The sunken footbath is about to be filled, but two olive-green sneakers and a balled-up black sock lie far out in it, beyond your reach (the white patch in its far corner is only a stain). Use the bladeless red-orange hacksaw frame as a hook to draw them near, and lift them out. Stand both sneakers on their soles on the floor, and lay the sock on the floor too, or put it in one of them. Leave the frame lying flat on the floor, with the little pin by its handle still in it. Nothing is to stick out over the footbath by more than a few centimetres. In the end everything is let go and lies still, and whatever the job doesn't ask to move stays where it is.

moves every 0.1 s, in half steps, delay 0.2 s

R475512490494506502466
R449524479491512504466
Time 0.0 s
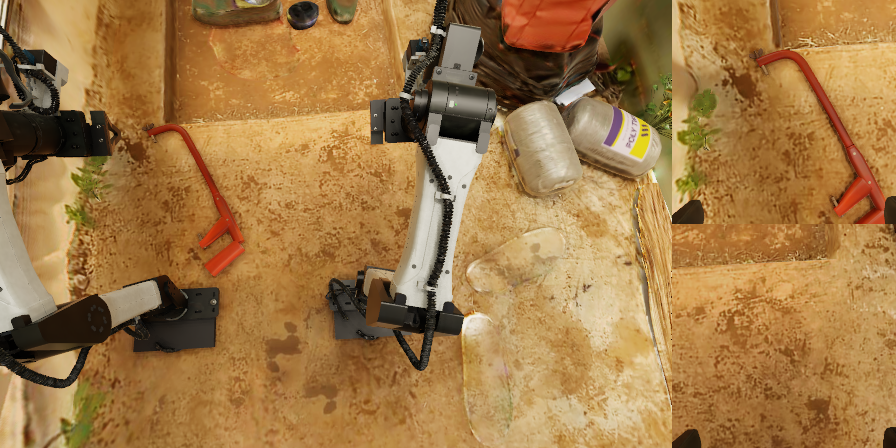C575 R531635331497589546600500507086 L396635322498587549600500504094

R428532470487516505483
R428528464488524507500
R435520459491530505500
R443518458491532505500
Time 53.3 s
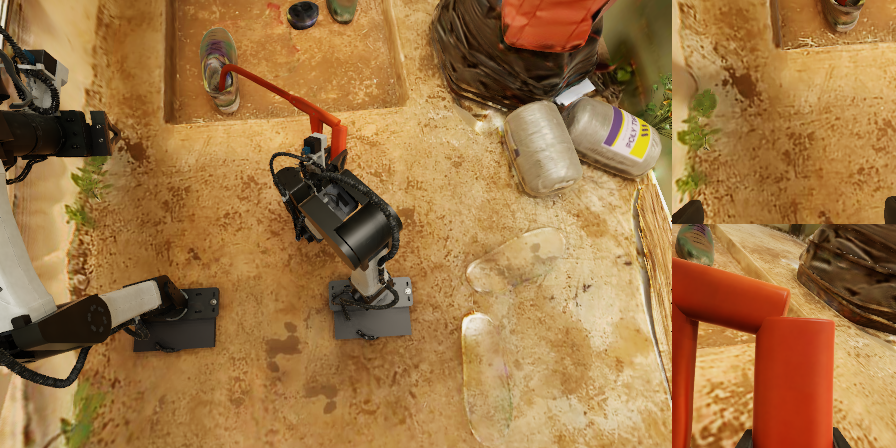C575 R505687348546518587585464462036 L396635322498587549600500504094

R521408531509502512490
R524392512517504521490
R523382508524508529490
R527388526527512537490
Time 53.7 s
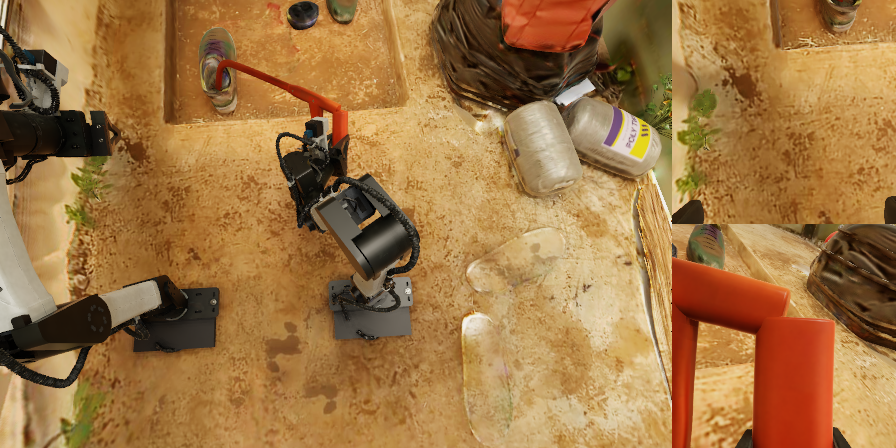C575 R506679350541521589587462468036 L396635322498587549600500504094

R532396543527514541490
R546428568518518536490
R561456579511520528490
R561474579506520521490
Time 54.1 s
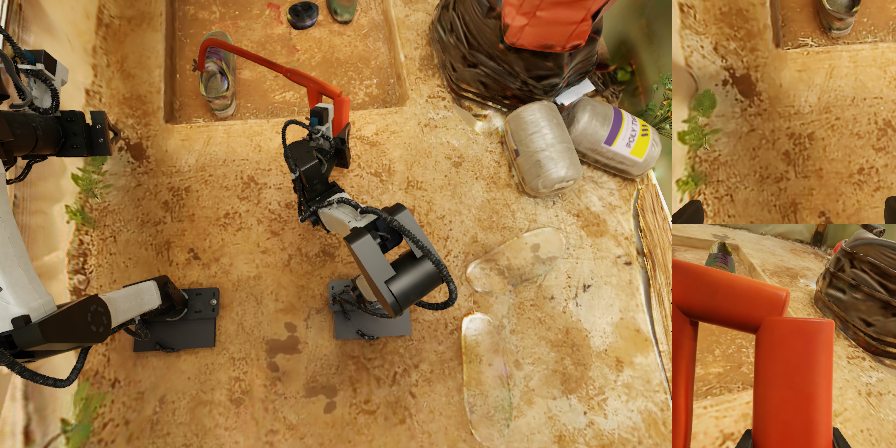C575 R507669355537521591592475469036 L396635322498587549600500504094

R557490585501518519490
R554500588498516516490
R556500594499516515490
R550490573506516515490
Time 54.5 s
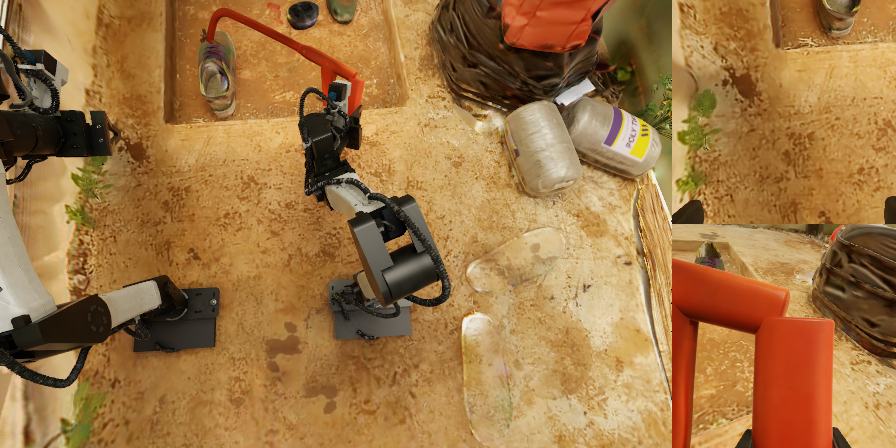C575 R514671367538530588592479467036 L396635322498587549600500504094

R551486575508516514490
R554484582508516514490
R559484597507518517490
R558478578510520513490
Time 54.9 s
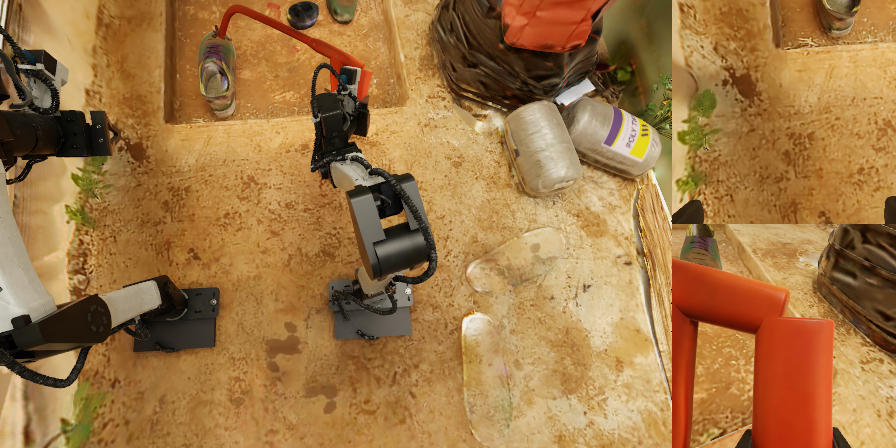C575 R518675376537537585593481468036 L396635322498587549600500504094

R561482575508520514490
R561486579507518512490
R566492597505518513490
R561488575506518510490
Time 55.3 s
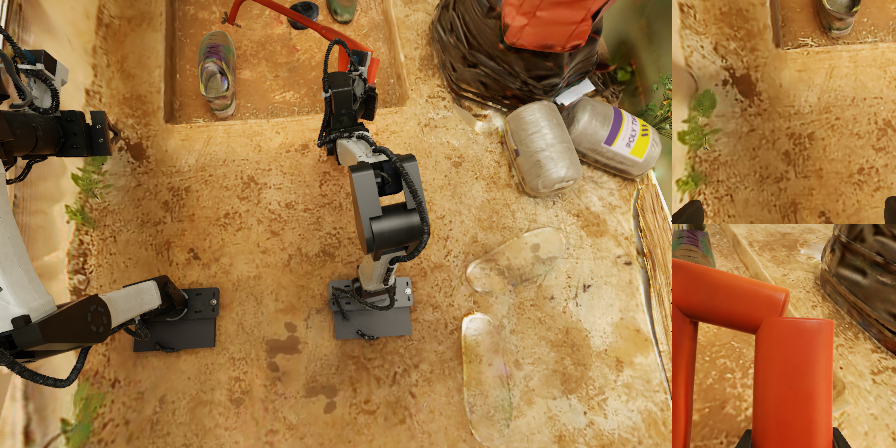C575 R522677387537542583593483467036 L396635322498587549600500504094

R566488575506520510490
R567490579504520511490
R570492597504518511490
R568488574508518510490
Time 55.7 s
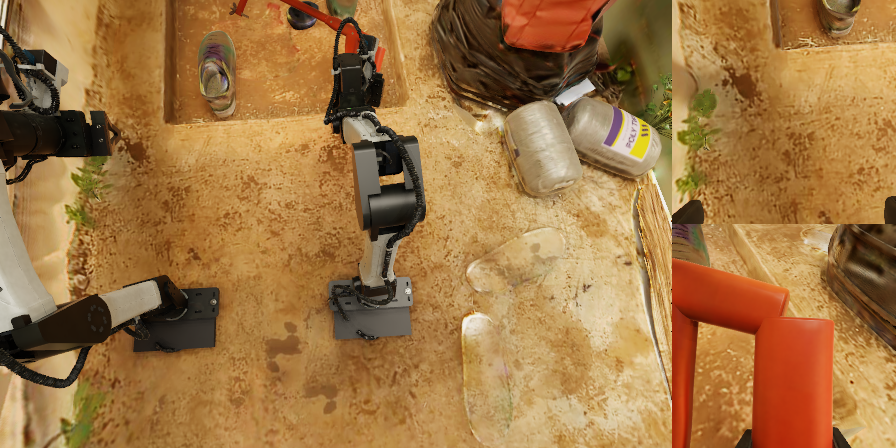C575 R526679397536547580593485467036 L396635322498587549600500504094

R573492570505520509490
R572496575504520509490
R572496590504520509490
R569494572505520509490
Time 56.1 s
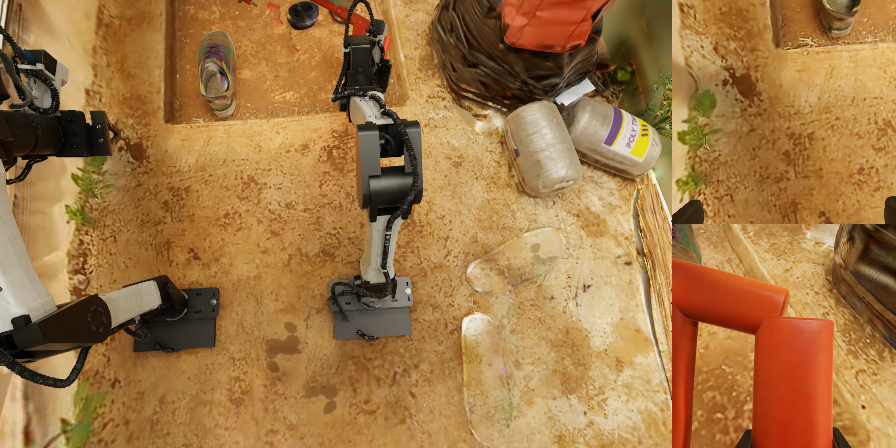C575 R531682405536551578593487466036 L396635322498587549600500504094

R570494559503520507490
R567494551503518507490
R564492554507518506490
R561492547506518504490
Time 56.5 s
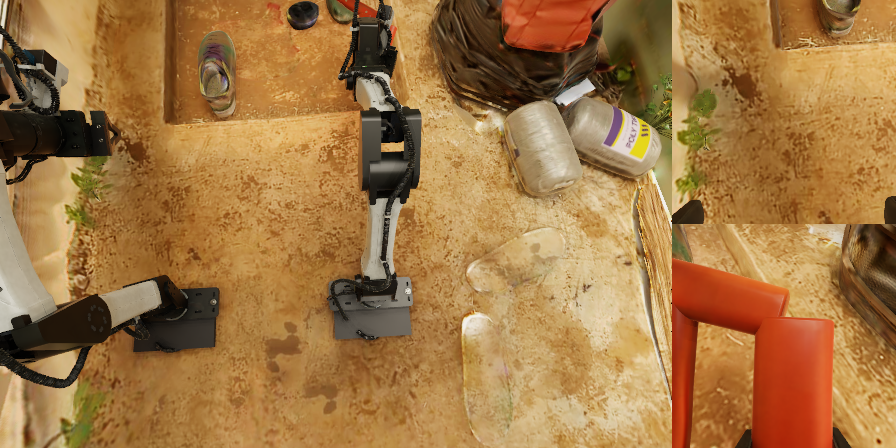C575 R534684414535556575593488466036 L396635322498587549600500504094

R561492541508518503490
R559490537508518503490
R559488535510518503490
R561486534510518503490
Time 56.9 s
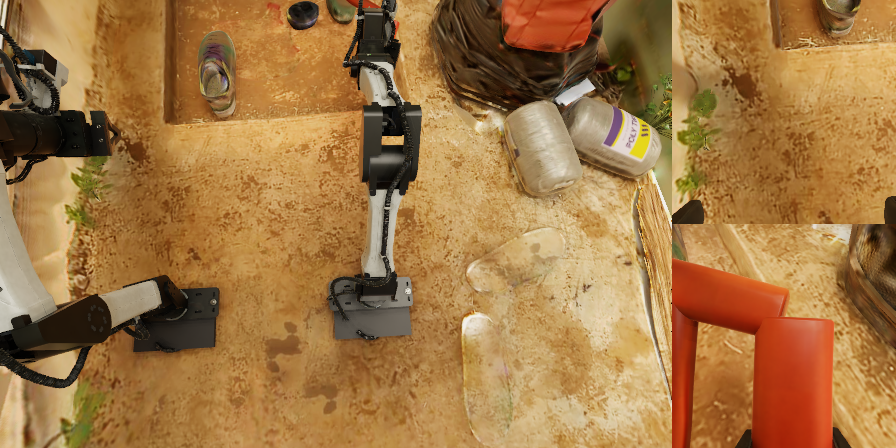C575 R536685419534559574593489466036 L396635322498587549600500504094

R561484534511518502490
R561484534511518502490
R558482529511520502490
R556482523513518501490
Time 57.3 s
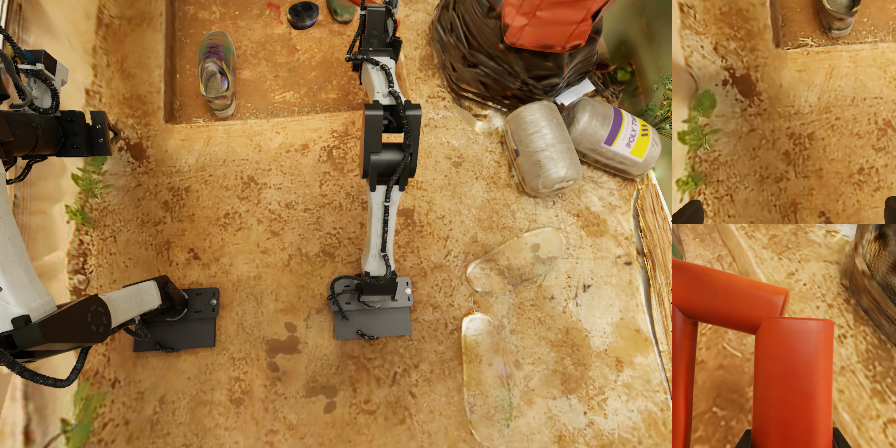C575 R537686422533560573593490466036 L396635322498587549600500504094

R555482519513518499490
R555480519513518499490
R555480519513518499490
R555480519513518499490
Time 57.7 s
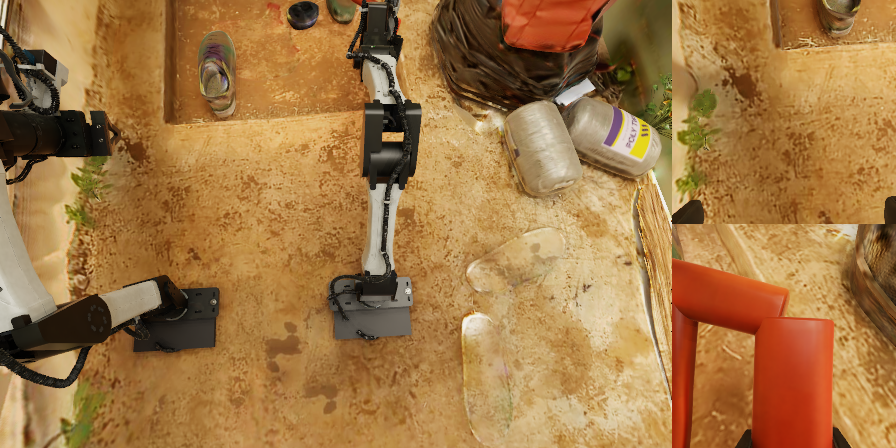C575 R537687422533561572593490466036 L396635322498587549600500504094

R555478519514518499490
R556478521514518499490
R556478521514518499490
R556478521514518499490
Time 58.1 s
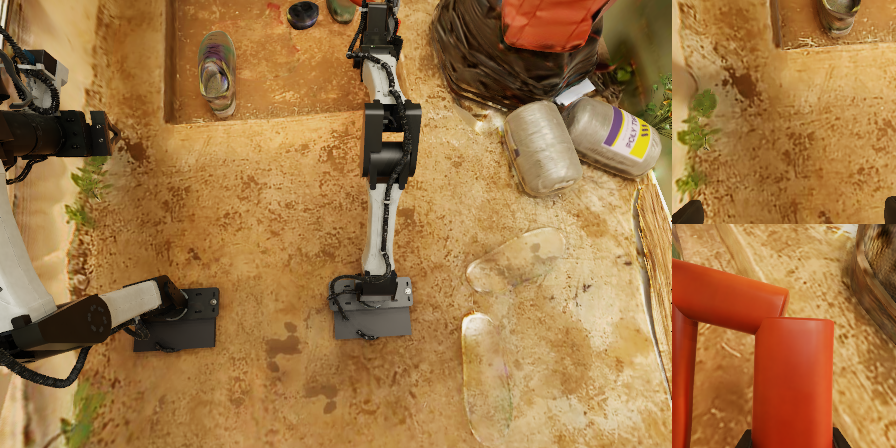C575 R537687422533561572593490466036 L396635322498587549600500504094

R556478521514518499490
R556478521514518499490
R550478517514518499490
R537480511513514499490
R519480510510510498490
R504480511510504498490
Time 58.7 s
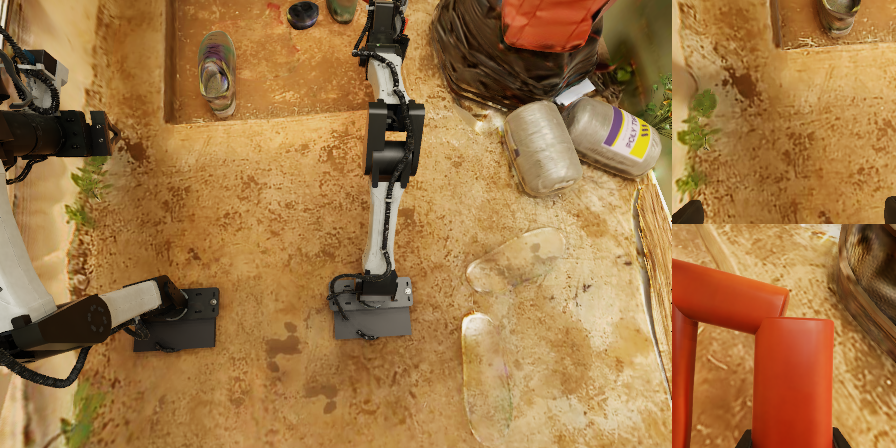C575 R545686423537560571591491460036 L396635322498587549600500504094

R500482511510504498490
R498484511510502498490
R498484511509502496490
R498484511509502496490
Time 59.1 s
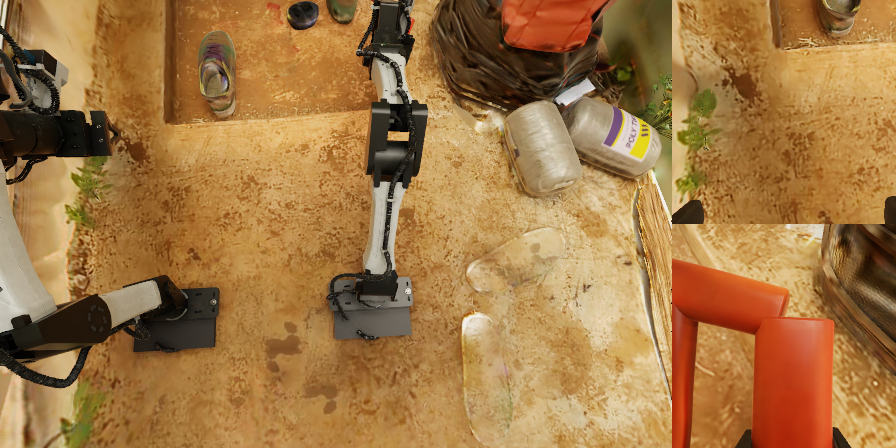C575 R545686423538559571591491458036 L396635322498587549600500504094

R498484511509502496490
R498484511509502496490
R498484511509502496490
R497484510507502497490
R497488508506500498490
R494492507
R493494505
R493494505
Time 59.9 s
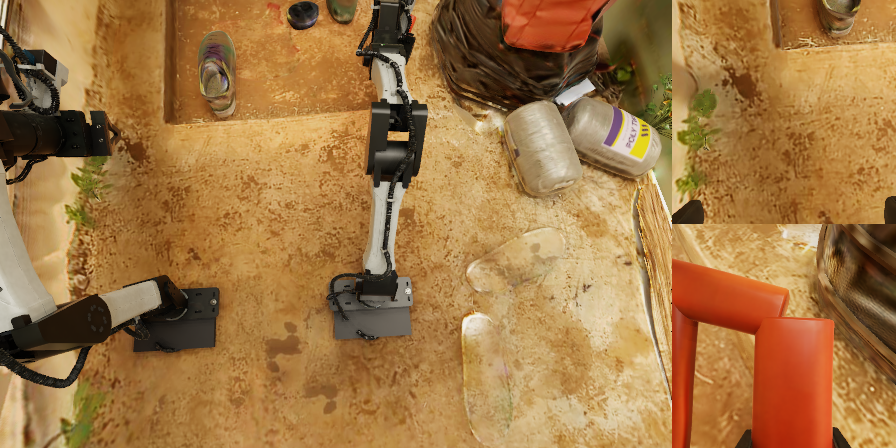C575 R546685424539557572590492457036 L396635322498587549600500504094

R493494505
R493512509500498496490
R495530515498496490490
R494546517496494484490
R492556518493492481490
R492550518493492481490
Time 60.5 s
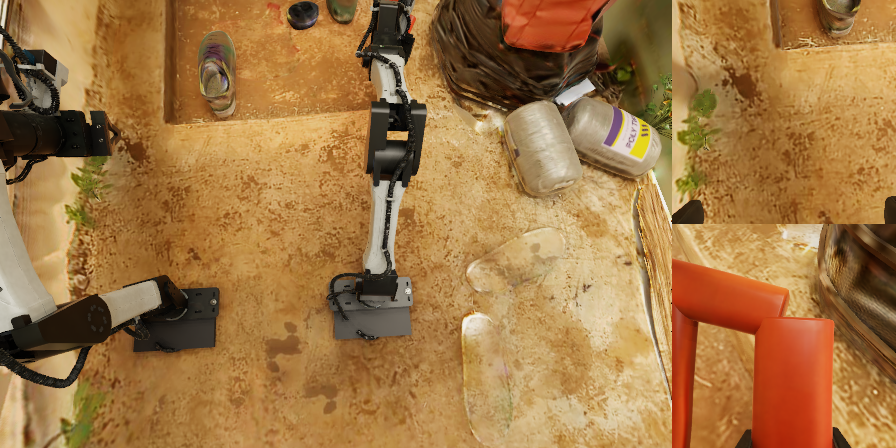C575 R546689425541557572590490457036 L396635322498587549600500504094

R490536519495492483490
R492518518498492484490
R493496516502494489490
R493490516505496490490
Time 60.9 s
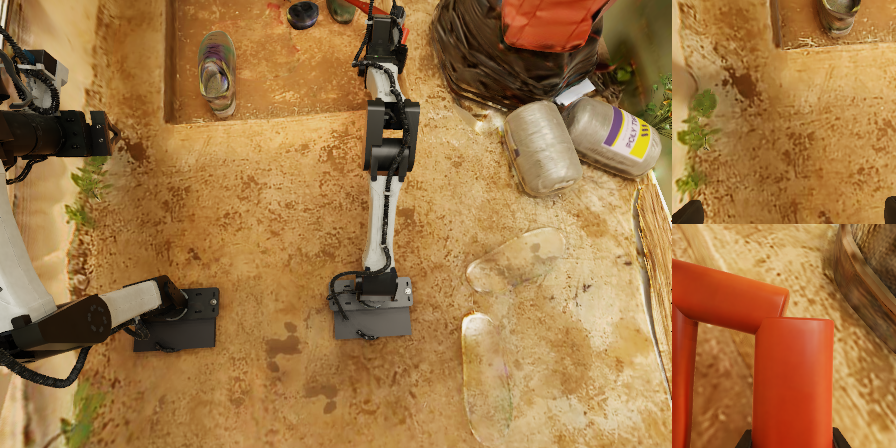C575 R546700426542558569590480462036 L396635322498587549600500504094

R493492516505496490490
R493500516503496490490
R492508512499496492490
R491514510497496493490
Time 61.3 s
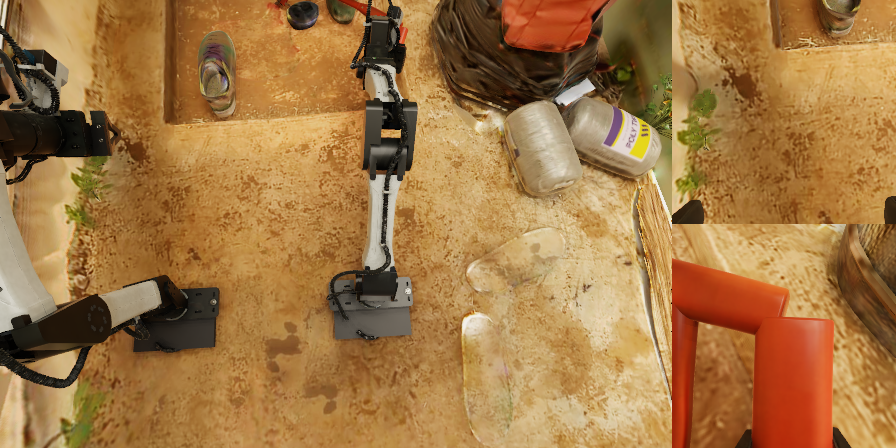C575 R546700428544555571590478462036 L396635322498587549600500504094

R492514507496496491490
R491510505497496493490
R493506503497496493490
R494506500495496493490
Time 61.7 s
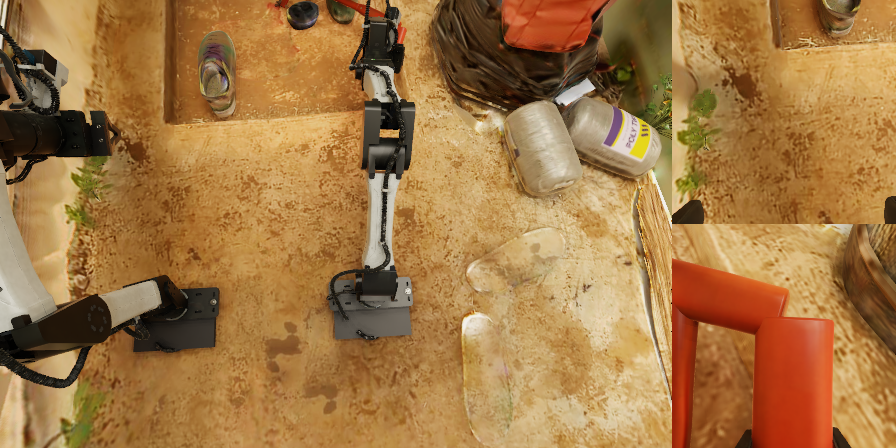C575 R545701430544555571590477463036 L396635322498587549600500504094

R495506498495498493490
R493508498495498493490
R495508498495498493490
R495508498493498494490
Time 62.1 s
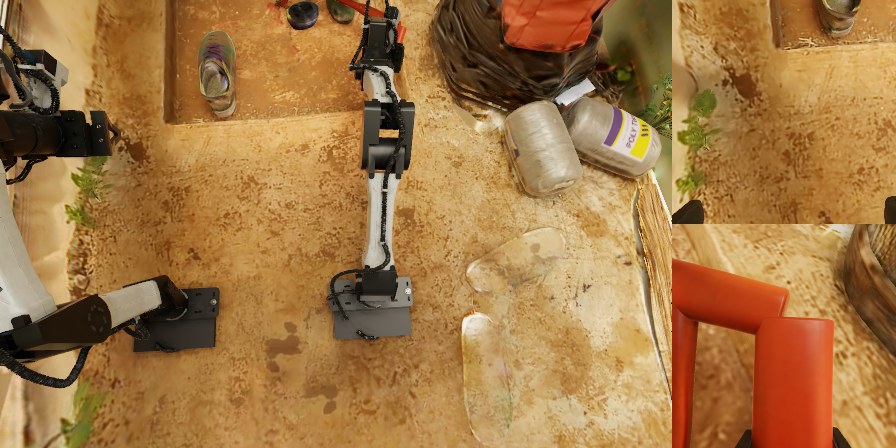C575 R545701430544554572590476463036 L396635322498587549600500504094

R495510498494498496490
R494510496494498496490
R494510496494498496490
R494510496494498496490
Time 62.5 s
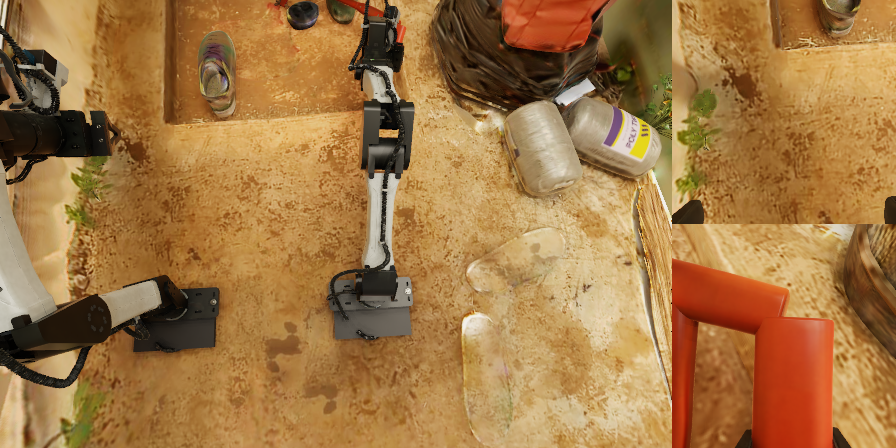C575 R545701430544554572590476463036 L396635322498587549600500504094

R494510496494498496490
R494510496494498496490
R494510496494498496490
R496510495494498496490
R496510495494498496490
R496510495494498496490
R498510494494498496490
R498510494494498496490
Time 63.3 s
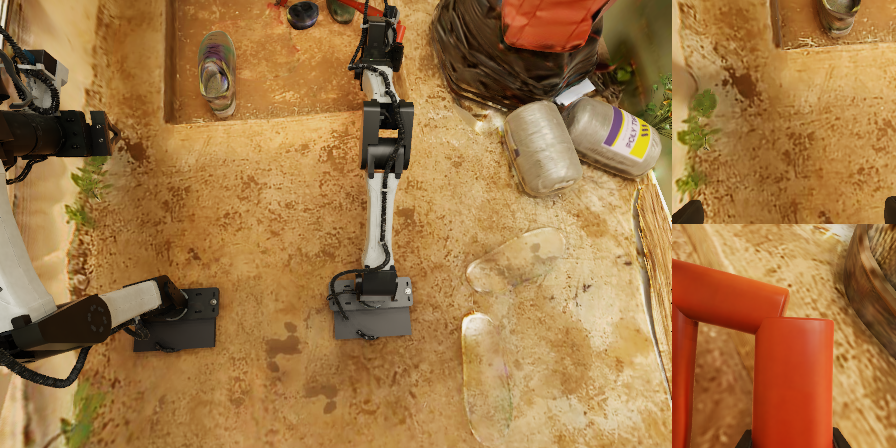C575 R545701430545553572589475463036 L396635322498587549600500504094

R498512494494498496490
R498512494494498496490
R498512494494498496490
R498512494492498497490
R498512494492498497490
R498512494493498498490
R500514494493498498490
R497514493493498498490
R499514492493498498490
R515512466492498497490
R529510443490498497490
R534508433490500497490
R544486421484498493490
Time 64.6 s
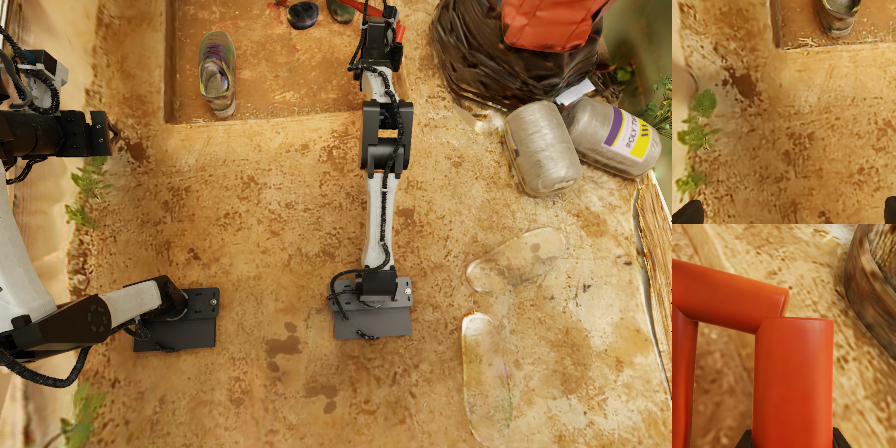C575 R545703429544552573589478461036 L396635322498587549600500504094

R556474412484496491490
R556472418483496489490
R562472416484496491490
R561474414486496491490
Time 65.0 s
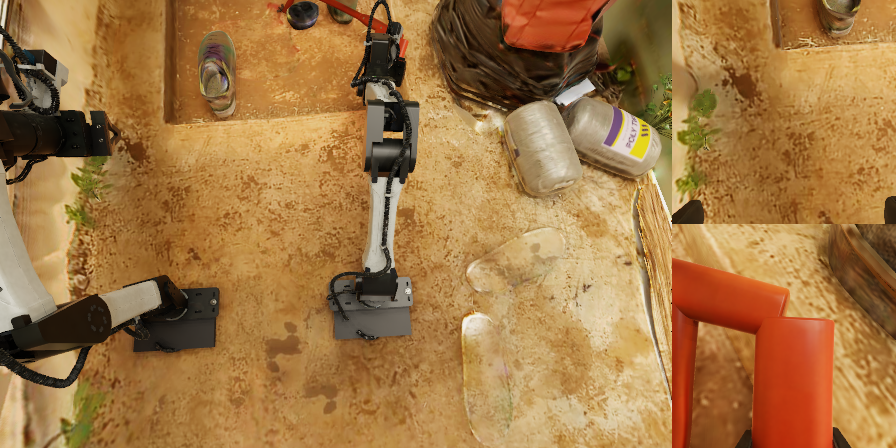C575 R550703418545553572589478461036 L396635322498587549600500504094

R553478417486496491490
R555476414486496491490
R555476410486498491490
R548478415486498492490
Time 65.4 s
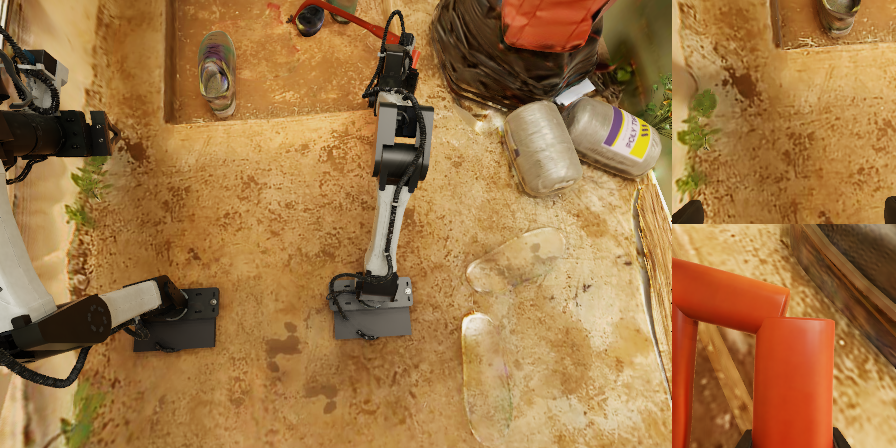C575 R556702410545554571589476461036 L396635322498587549600500504094

R551478409486498492490
R552480407486498492490
R545482412487496494490
R546480409487496494490
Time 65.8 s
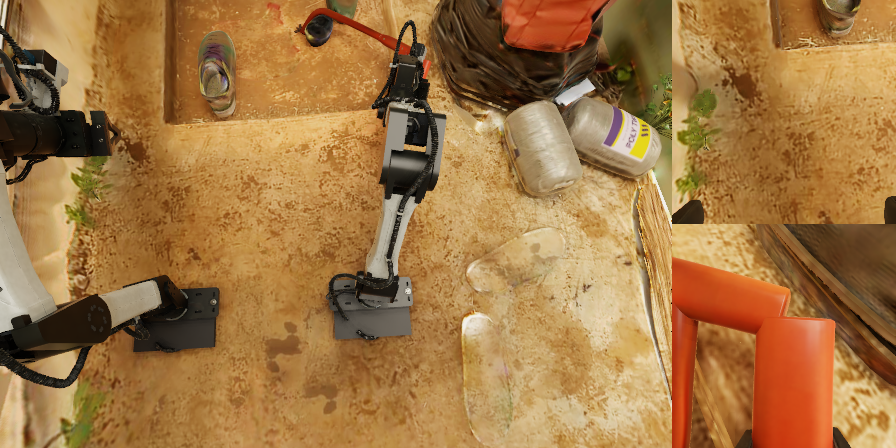C575 R563701398547555569588475460036 L396635322498587549600500504094

R545482405489498494490
R536484411489498494490
R538482410489498494490
R540482405489496494490
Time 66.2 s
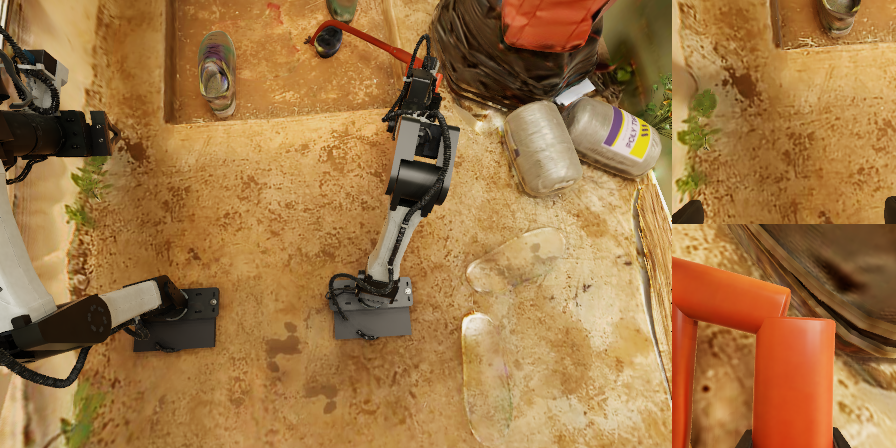C575 R569699388548556567587474459036 L396635322498587549600500504094

R535484409490496495490
R536486406490498495490
R536486404490498495490
R528488412490496495490
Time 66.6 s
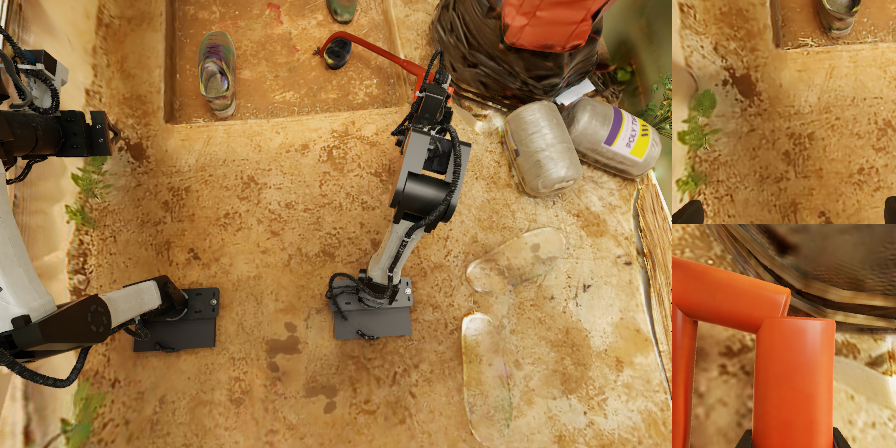C575 R575698378550556566586472458036 L396635322498587549600500504094

R530488407490496495490
R531488404490496495490
R525490411490496497490
R526490408490496497490
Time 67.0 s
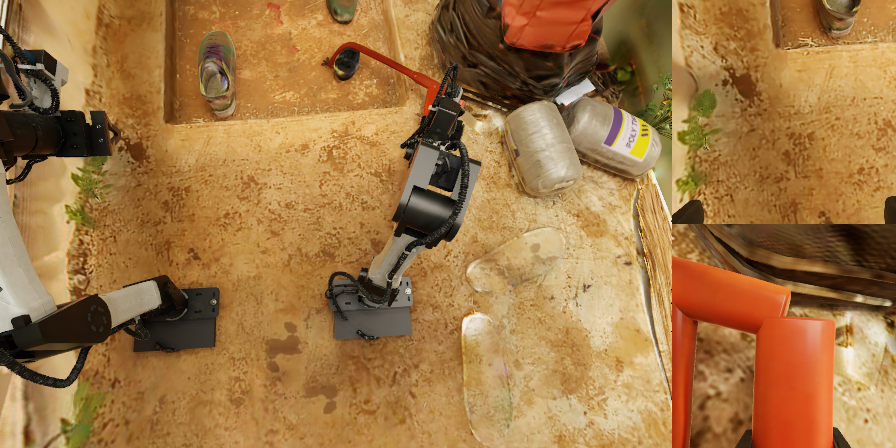C575 R580696367552557564585471457036 L396635322498587549600500504094

R522492412490496497490
R517496412489496500490
R509498434491496499490
R503500441491494499490
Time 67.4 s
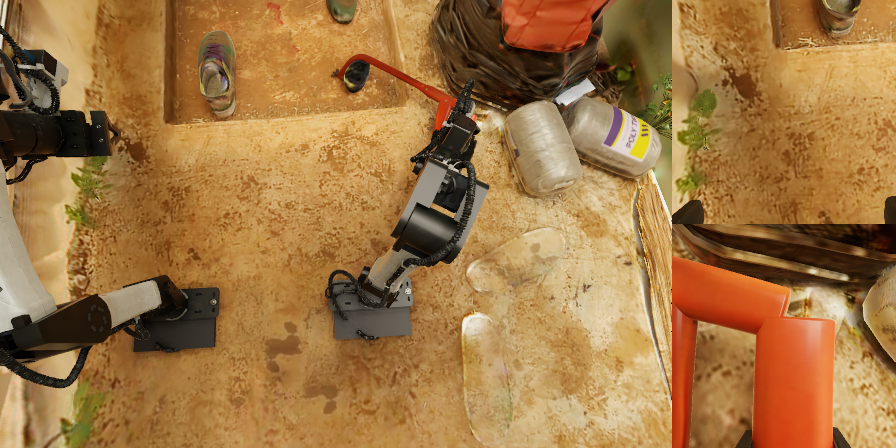C575 R587694355554557562584469455035 L396635322498587549600500504094

R498502445492494501490
R499504442490494502490
R500504444490494502490
R496506450490494502490
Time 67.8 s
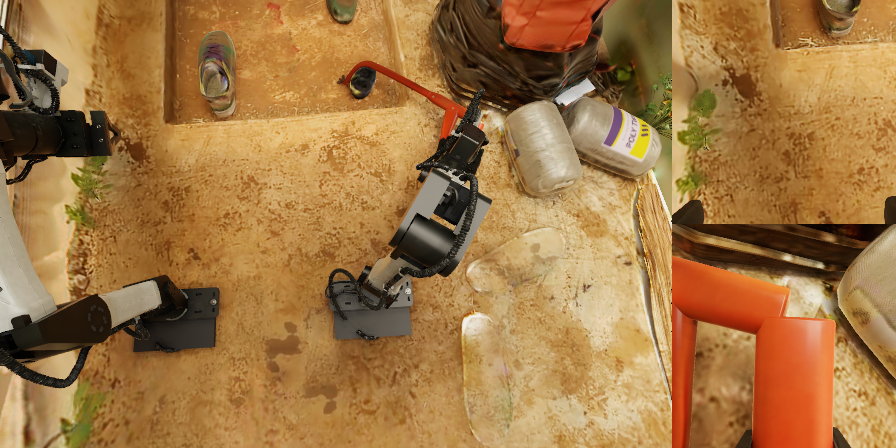C575 R589694351555557561583468455035 L396635322498587549600500504094

R492508452491494504490
R490508452491494504490
R490510452491494504490
R490510452491494504490
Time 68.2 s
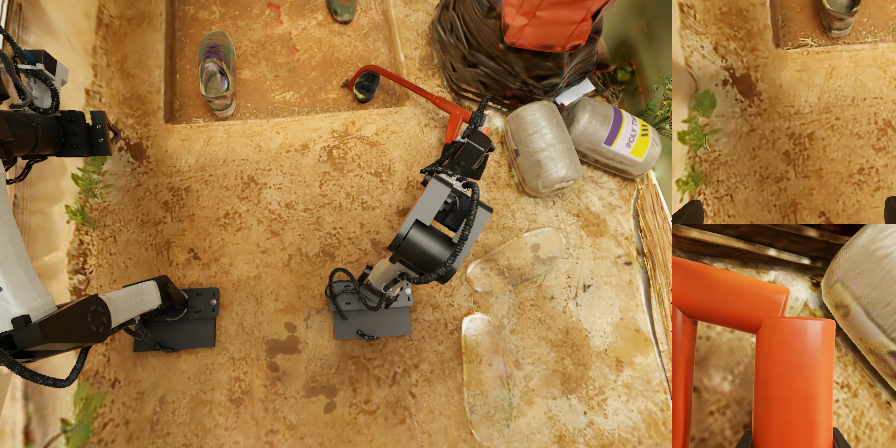C575 R591693348556557561583467455035 L396635322498587549600500504094

R488512458491494505490
R484512463491494505490
R481512469491494505490
R481512469491494505490
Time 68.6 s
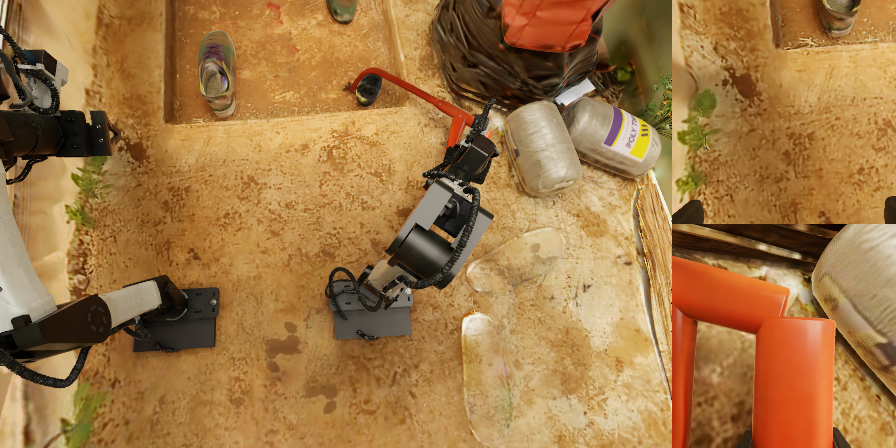C575 R592692346556557561583467455035 L396635322498587549600500504094

R481512469491494505490
R481512469491494505490
R481512469491494505490
R481512469491494505490
R484514474491496505490
R483516485491494505490
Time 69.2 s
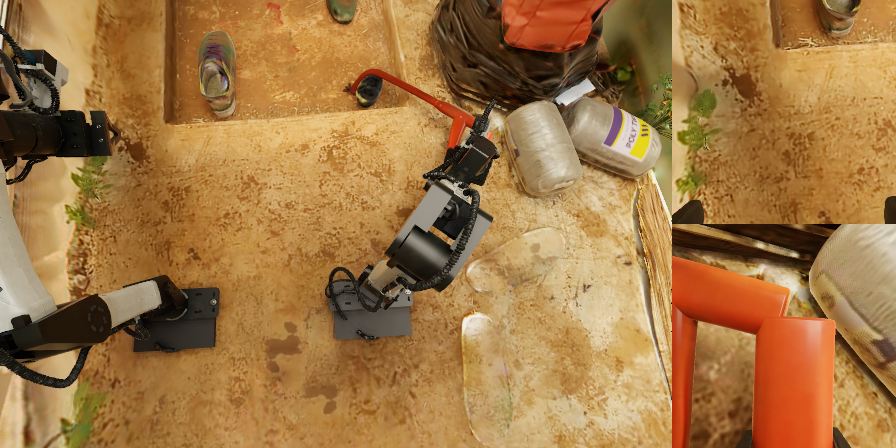C575 R592692343556557560583466455035 L396635322498587549600500504094

R484518493493494505490
R485518495493494505490
R485518495493494505490
R485518495493494505490
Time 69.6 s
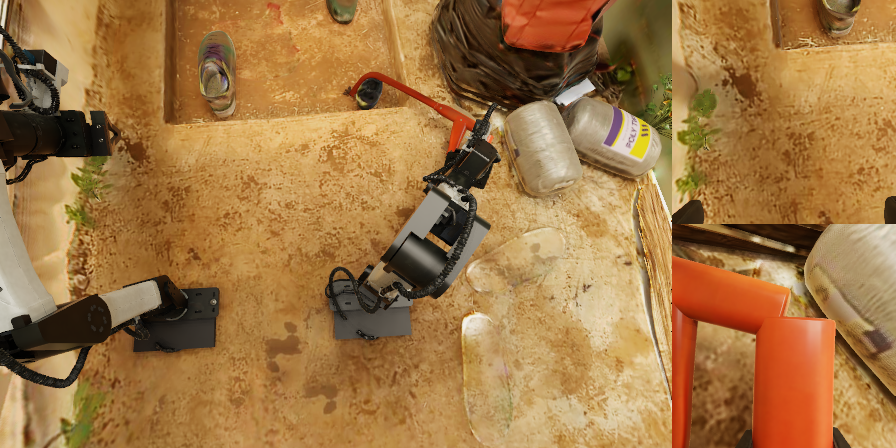C575 R592692342556557560583466455035 L396635322498587549600500504094

R485518495493494505490
R485518495493494505490
R485518495493496505490
R487516494493496505490
R490514495495496504490
R492514497494496502490
R492512497494498502490
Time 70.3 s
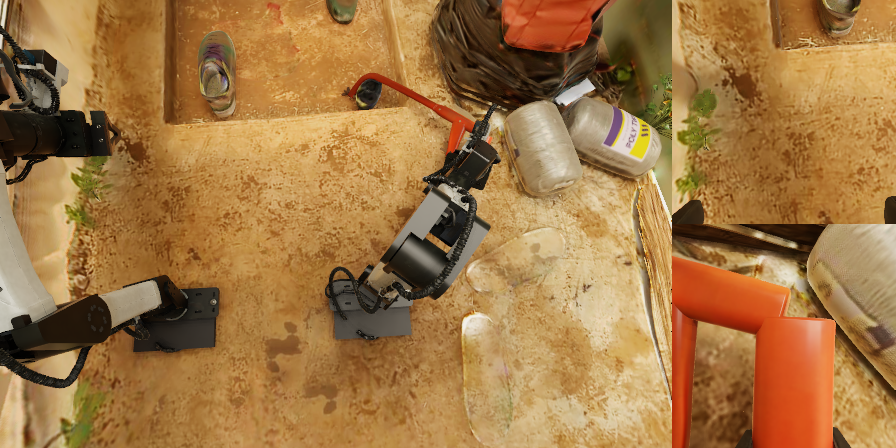C575 R591692342555558560583467455035 L396635322498587549600500504094

R495510498
R495510498
R495512498
R495510498
R495510498
R482482509497498503490
R468454521
R459436533506498510490
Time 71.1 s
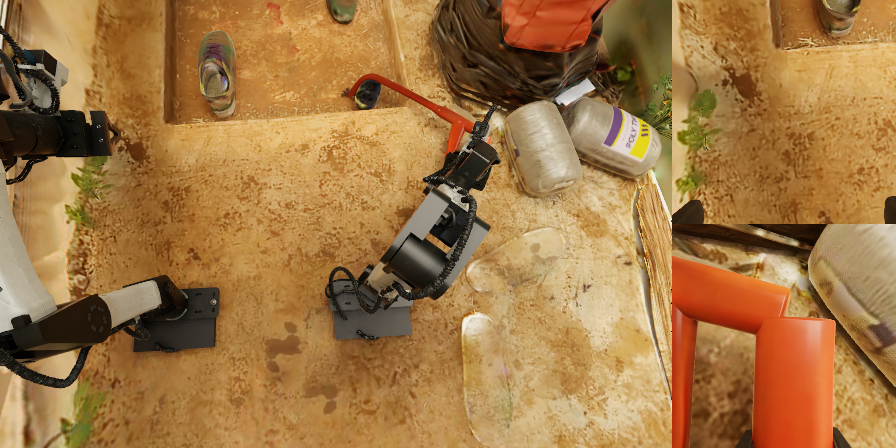C575 R591692341555559559584467456035 L396635322498587549600500504094

R461420548517498515490
R468414555530506521490
R471406563538510526490
R468402583545514523490
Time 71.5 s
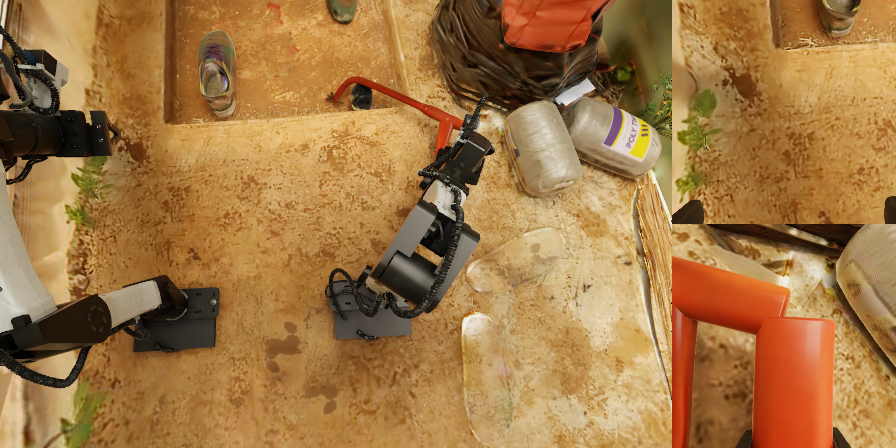C575 R583689343548565559587470462035 L396635322498587549600500504094

R467400597548516518490
R474406609549522509490
R484418614548528503490
R501434596541532501490
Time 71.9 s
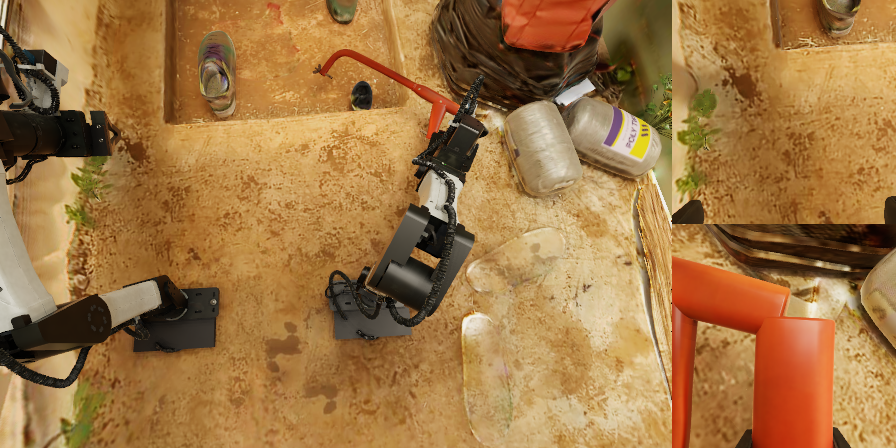C575 R573680354543561566589481459035 L396635322498587549600500504094

R510444597541536495490
R513438604546538491490
R512428609549536487490
R508418619554536485490
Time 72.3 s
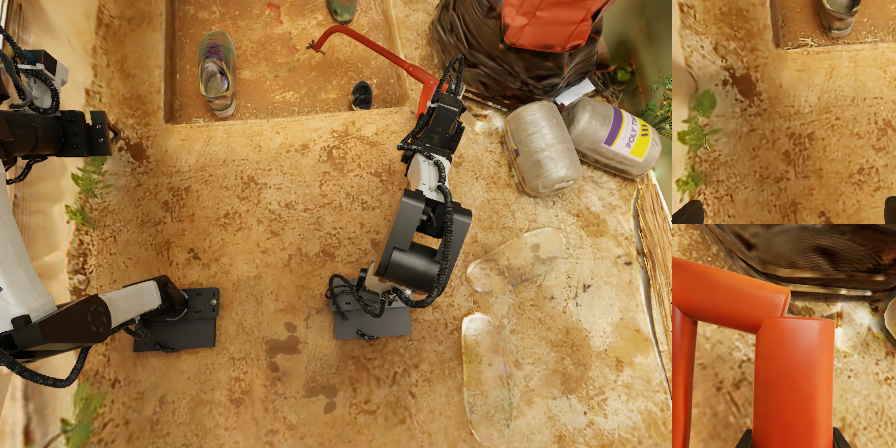C575 R569682364549559564586479453035 L396635322498587549600500504094

R506412620556538485490
R506414616557538486490
R501418613557538486490
R498422610557538486490
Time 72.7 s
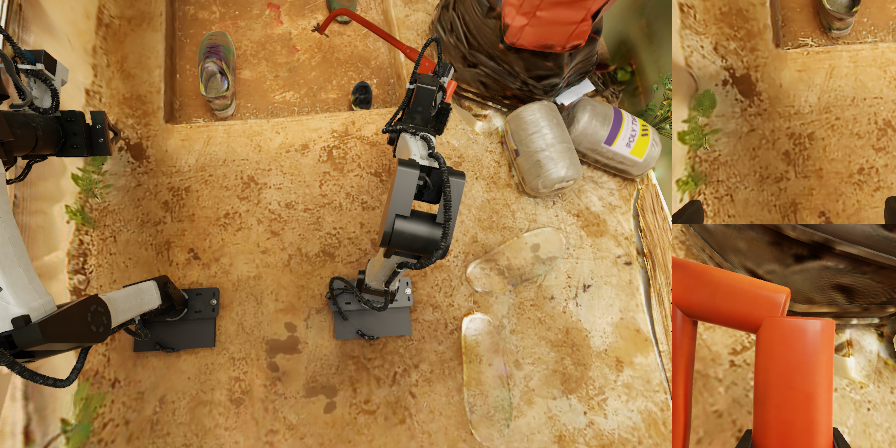C575 R566680378558550564580475446035 L396635322498587549600500504094

R499424608557538486490
R495426607555538487490
R491426604555538487490
R490428601556538489490
